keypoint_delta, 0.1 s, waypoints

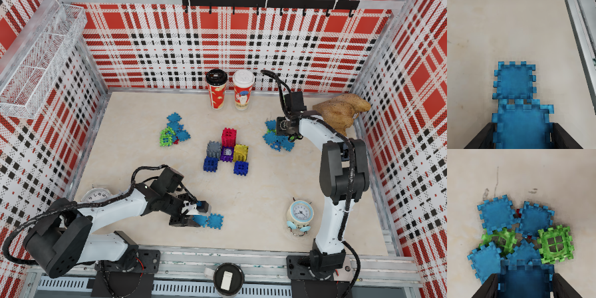R 247 862 657, 3 85 52, 100 -1 -4, 49. L -83 900 309, 67 74 -9, -15 1 -99, 49. Camera 942, 0 84 55, 100 0 0

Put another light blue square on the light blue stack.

R497489499516493510492494507 L500500499502499510498501486
